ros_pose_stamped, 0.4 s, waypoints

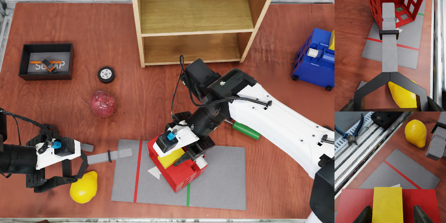R 203 9 149, -42 59 -69, 81 58 0, 51. L 180 241 149, 10 -66 -75, -99 -17 1, 76. Camera 22 22 855, 37 0 -93, 0 -100 0
right_pose: {position: {x: 0.2034, y: 0.0091, z: 0.1489}, orientation: {x: -0.421, y: -0.817, z: -0.180, w: 0.349}}
right_gripper: {position: 0.0506}
left_pose: {position: {x: 0.1798, y: 0.2407, z: 0.1494}, orientation: {x: 0.715, y: -0.601, z: 0.268, w: 0.234}}
left_gripper: {position: 0.0760}

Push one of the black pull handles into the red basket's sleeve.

right_pose: {position: {x: 0.2011, y: 0.0058, z: 0.1477}, orientation: {x: -0.425, y: -0.818, z: -0.175, w: 0.345}}
right_gripper: {position: 0.0517}
left_pose: {position: {x: 0.1798, y: 0.2407, z: 0.1494}, orientation: {x: 0.715, y: -0.602, z: 0.268, w: 0.235}}
left_gripper: {position: 0.0345}
